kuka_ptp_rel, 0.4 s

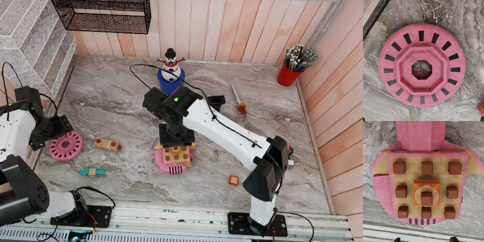R joints 55 109 108 -86 1 46, 212 -12 180, 3 3 -100, 15 -99 -3, 39. L joints 25 80 60 -58 -2 -13, 247 426 111, 17 13 -98, 62 -78 1, 91. Camera -91 -30 853, 50 1 -86, 4 -100 2

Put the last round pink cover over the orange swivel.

R: PTP_REL {A1 -0.06, A2 -0.03, A3 0.01, A4 0.05, A5 0.02, A6 -0.09}
R: GRIP(38.5)
L: PTP_REL {A1 0.50, A2 4.46, A3 -6.42, A4 10.61, A5 -0.17, A6 0.55}
L: GRIP(91.2)
